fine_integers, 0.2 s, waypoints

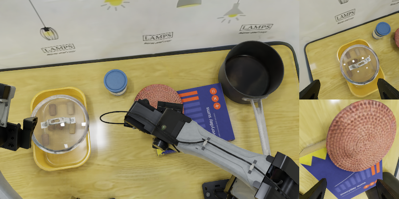R 214 -55 114, 28 -14 -95, 91 -26 31, 80. L 264 316 259, 55 -25 -80, -40 -92 1, 91. Camera 59 24 1056, 24 -4 -97, -16 -99 0
21438,-5548,11366,22876,17034,2053,7971,26417,31566,25876,27950,-5794,9284,9148

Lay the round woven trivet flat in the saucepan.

19708,-2052,12274,21232,13701,5956,6900,26597,31452,26042,27921,-5872,9423,9166
